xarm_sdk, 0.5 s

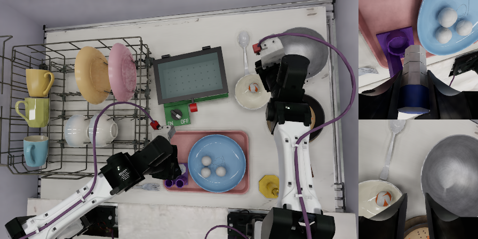R 496 -347 127, 74 9 -67, 31 -92 22, 26. L 188 -39 113, 2 -33 -95, -6 -94 32, 34. Camera 288 -206 876, 8 19 -98, 0 -98 -19
right.set_servo_cartesian([496.1, -347.3, 127.1, 162.0, -45.3, 31.7])
right.set_gripper_position(252)
left.set_servo_cartesian([188.5, -38.7, 113.5, 161.1, -2.3, -3.0])
left.set_gripper_position(325)

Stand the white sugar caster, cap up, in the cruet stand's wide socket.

right.set_servo_cartesian([508.8, -355.5, 139.5, 159.9, -47.3, 31.0])
right.set_gripper_position(244)
left.set_servo_cartesian([182.5, -24.0, 90.2, 165.6, 0.9, -0.8])
left.set_gripper_position(0)
